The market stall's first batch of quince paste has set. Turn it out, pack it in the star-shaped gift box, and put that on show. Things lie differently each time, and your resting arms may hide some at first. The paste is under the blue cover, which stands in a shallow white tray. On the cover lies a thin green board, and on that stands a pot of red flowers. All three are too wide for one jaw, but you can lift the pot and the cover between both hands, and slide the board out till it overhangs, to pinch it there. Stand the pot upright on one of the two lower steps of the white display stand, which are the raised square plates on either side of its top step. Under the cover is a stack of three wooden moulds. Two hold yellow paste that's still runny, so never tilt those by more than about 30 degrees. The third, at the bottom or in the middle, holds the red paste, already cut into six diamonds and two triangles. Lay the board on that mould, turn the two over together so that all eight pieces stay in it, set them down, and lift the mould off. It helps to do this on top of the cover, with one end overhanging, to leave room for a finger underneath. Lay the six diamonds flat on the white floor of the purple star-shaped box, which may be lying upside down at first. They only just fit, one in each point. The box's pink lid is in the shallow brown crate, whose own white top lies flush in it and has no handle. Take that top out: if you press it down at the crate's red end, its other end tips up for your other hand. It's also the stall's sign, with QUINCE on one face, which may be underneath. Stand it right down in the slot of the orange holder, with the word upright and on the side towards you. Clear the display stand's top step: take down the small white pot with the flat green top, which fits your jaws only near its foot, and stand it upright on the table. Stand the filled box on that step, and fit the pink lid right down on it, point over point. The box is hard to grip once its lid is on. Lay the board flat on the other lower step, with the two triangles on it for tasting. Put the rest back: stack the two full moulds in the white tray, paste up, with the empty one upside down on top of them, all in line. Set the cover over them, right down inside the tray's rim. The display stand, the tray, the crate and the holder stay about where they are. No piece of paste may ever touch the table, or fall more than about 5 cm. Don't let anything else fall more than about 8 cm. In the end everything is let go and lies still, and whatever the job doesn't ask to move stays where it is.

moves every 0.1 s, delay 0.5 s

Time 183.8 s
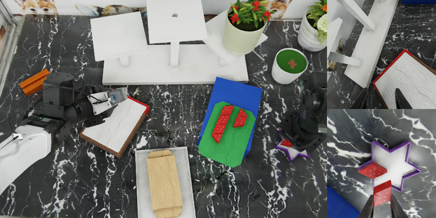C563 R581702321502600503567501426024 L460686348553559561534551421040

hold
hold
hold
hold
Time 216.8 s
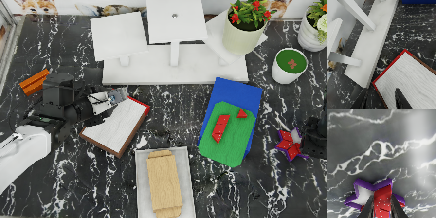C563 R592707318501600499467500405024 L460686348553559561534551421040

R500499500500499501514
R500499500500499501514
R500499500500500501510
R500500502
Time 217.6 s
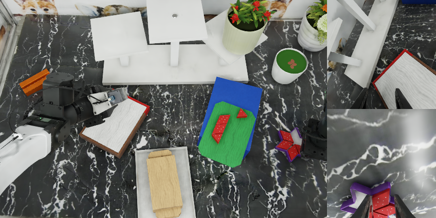C563 R593708317500600497468497405037 L460686348553559561534551421040

R484469506506490499500
R475461509506483499500
R466460510505476499500
R463464507502474499500
R464468503500473500500
R464468503500473500500
R465469503500473500500
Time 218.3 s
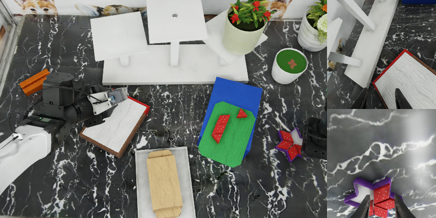C563 R591704318501600500472500404037 L460686348553559561534551421040

R464471503500473500500
R464474503499473500500
R464477503499473499500
R464482502498472499500
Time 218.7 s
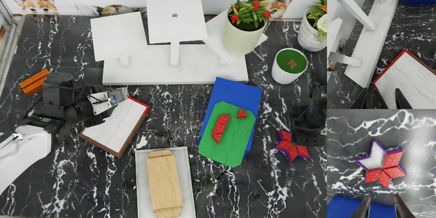C563 R580695323501600504498504400037 L460686348553559561534551421040

R464484502498472499500
R464485503498472499500
R464486504498472499500
R463488503498472499500
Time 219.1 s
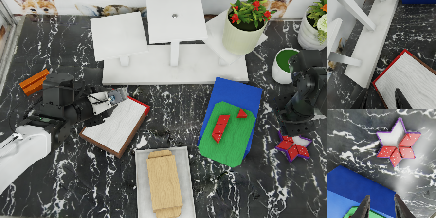C563 R569686327501600507526506404037 L460686348553559561534551421040

R463490502498472499500
R463492499499472499500
R465494498499473499500
R476495497499480499500
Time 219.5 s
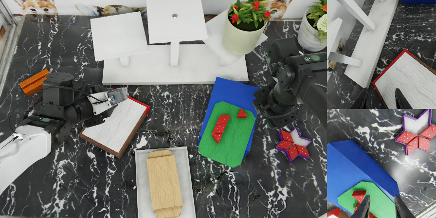C563 R558682330500600506552506415037 L460686348553559561534551421040

R479497498500483499500
R481498498500485499500
R480499498500485500500
R483498498500488500500
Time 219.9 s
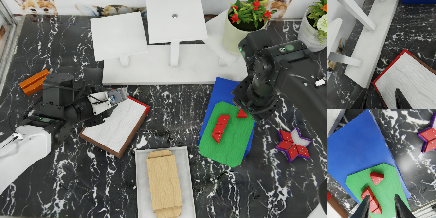C563 R546680333499600505573504432037 L460686348553559561534551421040

R489501498500491500500
R492503499500494500500
R493505499501495500500
R492507499501496500500
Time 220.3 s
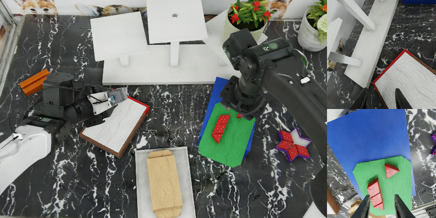C563 R540680333499600505584504446037 L460686348553559561534551421040

R492509499501496500500
R493510499500496500500
R494509499500496500500
R495506499
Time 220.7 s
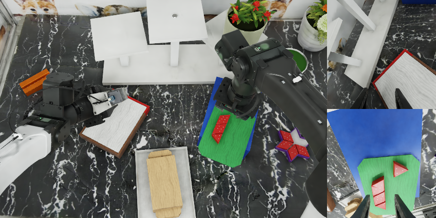C563 R537680333499600504588503453037 L460686348553559561534551421040

R496504498
R496502498
R496502497
R496502497
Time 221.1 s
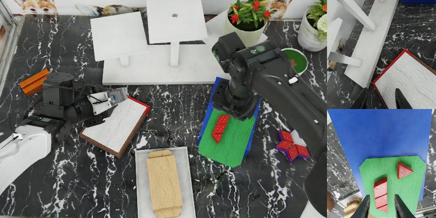C563 R536683333499600505589503455037 L460686348553559561534551421040

R497502497
R498501498
hold
hold
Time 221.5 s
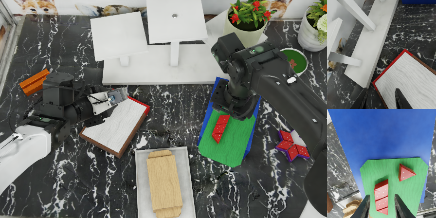C563 R535683333499600505590503456037 L460686348553559561534551421040

hold
R500503500
R500506500499500499500
R500507500498500499500
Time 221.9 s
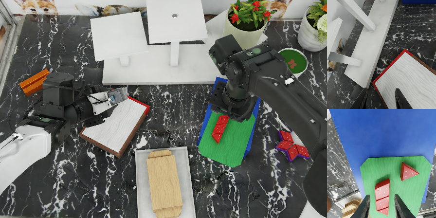C563 R535684333499600504590503457037 L460686348553559561534551421040

R499508501498500499500
R500510501497500498500
R500510501497500498500
R500507501
R500503501
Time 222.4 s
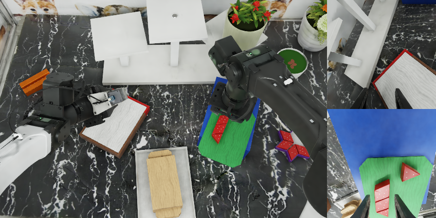C563 R535685332499600504590503457037 L460686348553559561534551421040

hold
hold
hold
hold
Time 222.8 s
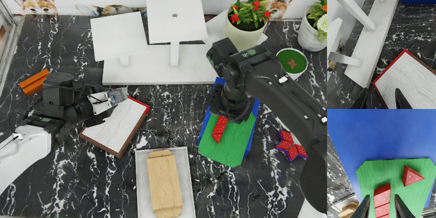C563 R535688332500600501591500457037 L460686348553559561534551421040

hold
R499498502
R500498502
hold
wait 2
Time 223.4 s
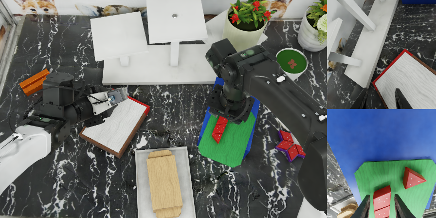C563 R535688332501600500591499457037 L460686348553559561534551421040

R501500499500500500480
R501500499500500500480
R501500500500500500489
R501500500500500500494
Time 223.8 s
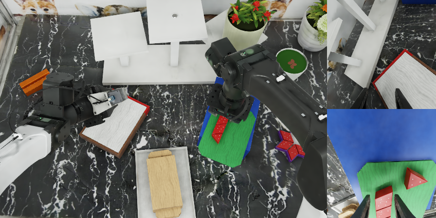C563 R534688333500600501591500458037 L460686348553559561534551421040

R501500499500500500494
R500500500500501500494
R501500499500501500504
hold
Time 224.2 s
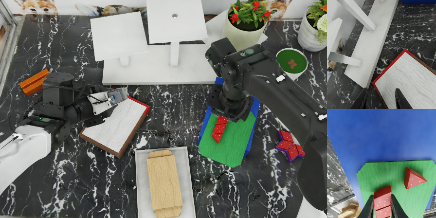C563 R534688333500600501591500458024 L460686348553559561534551421040

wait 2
R502498502501501501500
R503495504502501501500
R503488503504501502500
R502480502506500503500
R505473501508501504500
R507468500509501504500
R522473497506503503500
R535481495502504500500
R543489492499505499500
R545494492498506499500
R544496492499506499500
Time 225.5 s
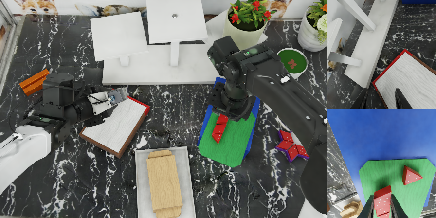C563 R535685333499600504590503457024 L460686348553559561534551421040

R542497493500505500500
R541500494501506500500
R541504496501506500500
R539506498502506500500
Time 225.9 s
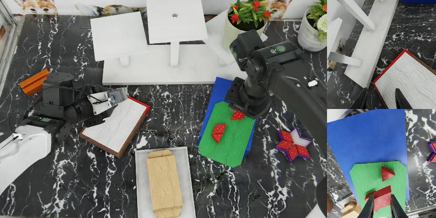C563 R545680332499600507587504451024 L460686348553559561534551421040

R538509501503506501500
R538511502504506501500
R536511503504506501500
R535512503504505500500
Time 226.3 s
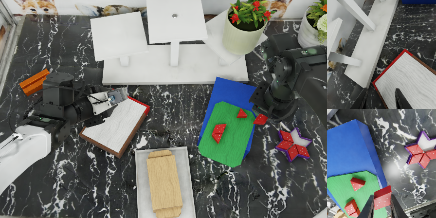C563 R561681329501600503581501442024 L460686348553559561534551421040

R535514502504505500500
R534516501504505500500
R532517500504505500500
R527517501504503500500
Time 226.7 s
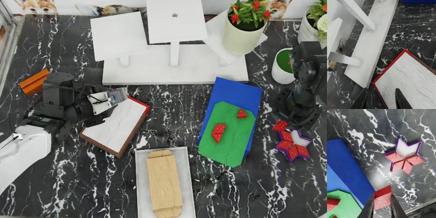C563 R573686327501600500576499435024 L460686348553559561534551421040

R522516502504502500500
R518514504504501500500
R511509505504500500500
R507510505503499500500
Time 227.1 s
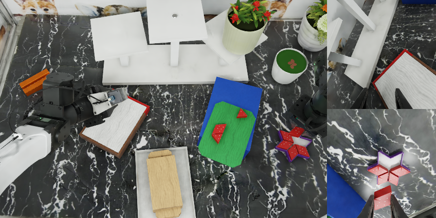C563 R585691325501600500569499428024 L460686348553559561534551421040

R503512505
R503513504
R503514503
R504514503
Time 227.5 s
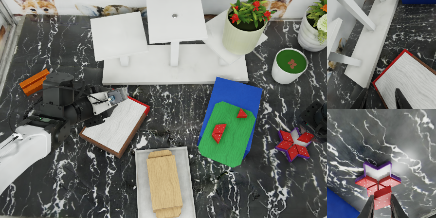C563 R592696324501600501566500425024 L460686348553559561534551421040

R504513503501500500500
R503513504
R503510503
R502507503
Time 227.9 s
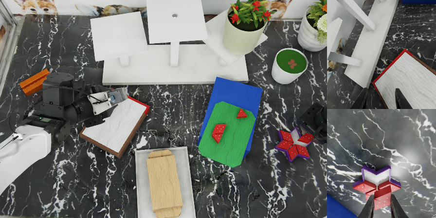C563 R593698324502600502566500425024 L460686348553559561534551421040

R502505503
R502504502
R502504502
R501504501
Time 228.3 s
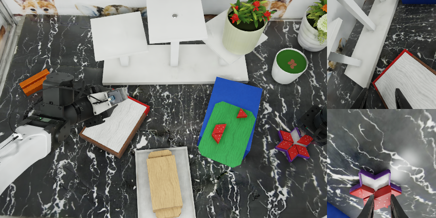C563 R594701324502600502566500425024 L460686348553559561534551421040

R501504501
R500503501
R500501501
hold
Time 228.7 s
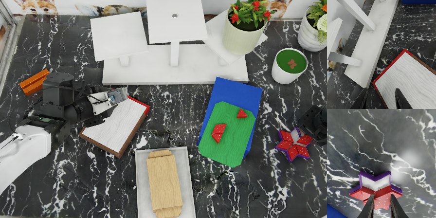C563 R594702324502600503566501425024 L460686348553559561534551421040

hold
hold
R499503500
R498505501499501501500
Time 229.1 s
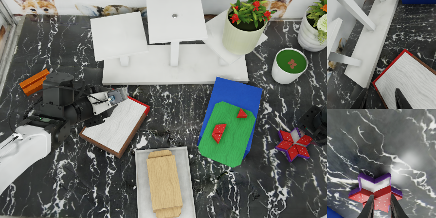C563 R594703324502600503566501425024 L460686348553559561534551421040

R497505501
R498504502
R498501502
R498499502
R498499502
R498499502
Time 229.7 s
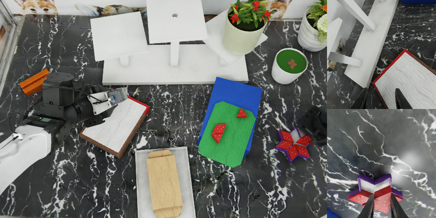C563 R594704324502600502566500425024 L460686348553559561534551421040

R498499502
R498499502
R499499501
hold
R499500502
R498500502
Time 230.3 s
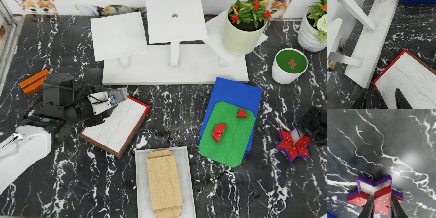C563 R594705324502600502566500425024 L460686348553559561534551421040

R499503502499499500500
R499504502
R501506502
R502505502499499500500
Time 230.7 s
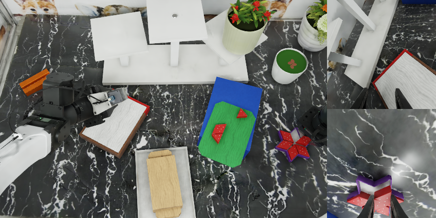C563 R594705324502600502565500424024 L460686348553559561534551421040

R504505502
R505505502
R504502503
R503500503
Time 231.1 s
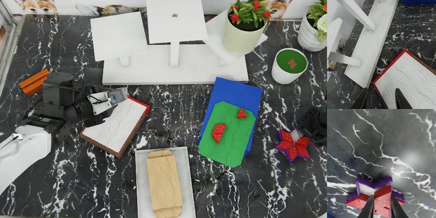C563 R594706324501600500565500424024 L460686348553559561534551421040

R503499503
R503499502
R502499502
R502499501
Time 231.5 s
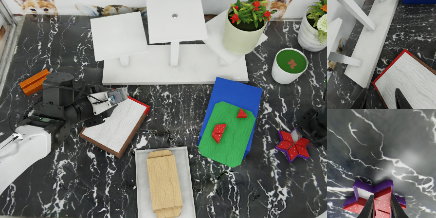C563 R594708324501600499565499424024 L460686348553559561534551421040

R502499501
R502499501
R501499501
hold
hold
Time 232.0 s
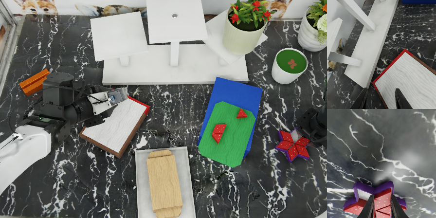C563 R595708325501600499565499424024 L460686348553559561534551421040

hold
hold
hold
hold
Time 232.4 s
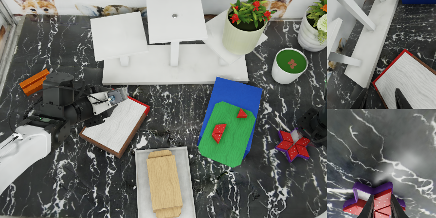C563 R595708325501600499566499425024 L460686348553559561534551421040

R500499501500500500514
R500499501500500500514
R500499500500500500510
hold
R500501498
R500501498
R497490498502500500500
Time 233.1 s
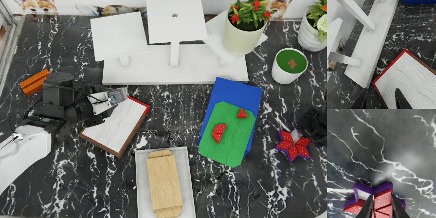C563 R595708325501600500566499425032 L460686348553559561534551421040

R494479498504500499500
R477466496504498500500
R461455494503496501500
R446451494502494503500
R441454492500493504500
R447463489498494504500
R453470488496495503500
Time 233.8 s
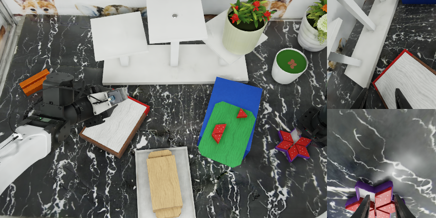C563 R595706325501600501566500425037 L460686348553559561534551421040

R457474489496495503500
R472481490497498502500
R471484491498497502500
R468486492498496502500
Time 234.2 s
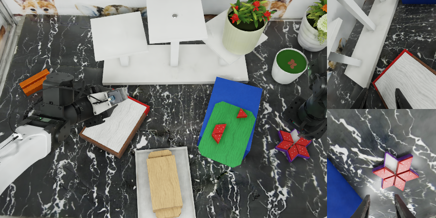C563 R579692327500600506574504433037 L460686348553559561534551421040

R460483495499493502500
R468487497499495501500
R469492496498495501500
R468495495497495500500
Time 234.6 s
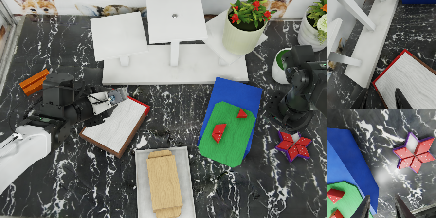C563 R566685326498600504580504440037 L460686348553559561534551421040

R460493496497493500500
R469494496498495500500
R472498496499497499500
R476501495499499498500
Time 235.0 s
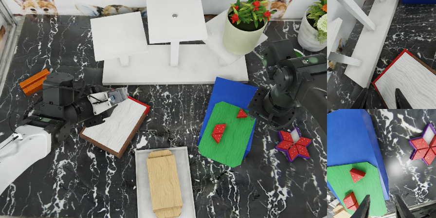C563 R555680326496600505585506447037 L460686348553559561534551421040

R474501497500499498500
R475501498
R484500499501501498500
R491504500501501498500
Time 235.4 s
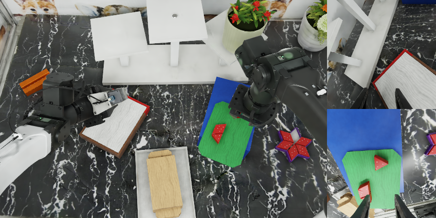C563 R543678327495600504589506455037 L460686348553559561534551421040

R494507501501501497500
R495509501
R495511501
R496512501
